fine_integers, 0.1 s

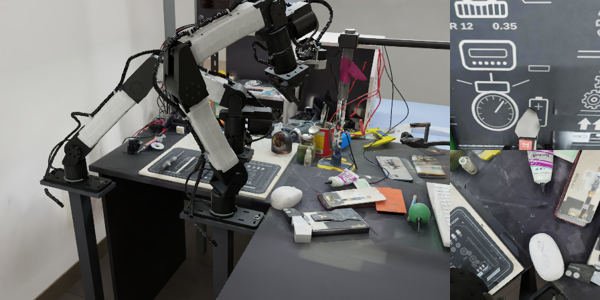R 154 -359 279, 29 -24 -93, -64 -77 0, 28. L 152 -193 24, 0 4 -100, 0 -100 -4, 18. Camera -904 -612 619, 84 35 -41, 39 -92 0
15361,-35880,27851,27819,-10012,5464,2820,15167,-19348,2403,-31056,-66,-3,1827

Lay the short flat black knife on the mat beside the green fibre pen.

15357,-35885,27833,27811,-10012,5455,2904,15230,-19201,3725,-31134,-65,53,3570
